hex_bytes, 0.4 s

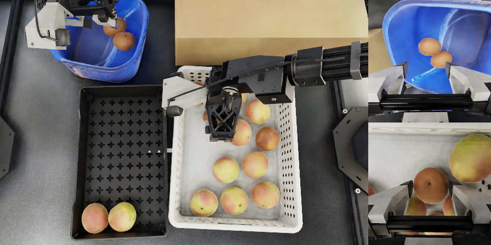R 87 663 209, 0 100 0, 2 0 100, 56. L -163 559 379, 30 95 9, -94 28 19, 60. Camera 691, 2 96 28, 100 -2 0

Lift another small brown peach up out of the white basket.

7F97F880A8117F67EA6FD9CE6CB6F495C6B7796000
